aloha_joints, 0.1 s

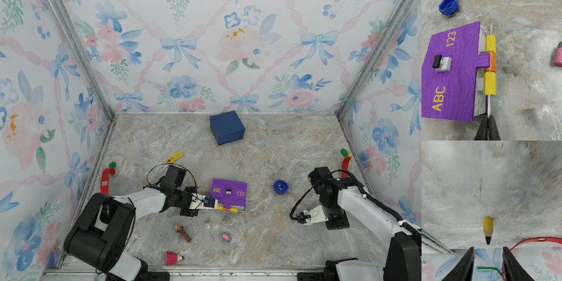R joints 8 74 42 -61 26 -81, 182 -352 63, 0 -44 -90, 100 -1 0, 33. L joints -23 88 36 -8 39 74, 245 88 40, 11 -73 -68, -94 15 -31, 3. Camera -119 70 881, 62 0 -78, 0 -100 0
[-0.395, 1.531, 0.622, -0.145, 0.679, 1.290, 0.03, 0.139, 1.290, 0.734, -1.072, 0.453, -1.409, 0.36]

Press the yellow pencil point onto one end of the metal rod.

[-0.395, 1.531, 0.622, -0.145, 0.679, 1.290, 0.00, 0.088, 1.290, 0.677, -0.982, 0.440, -1.495, 0.37]
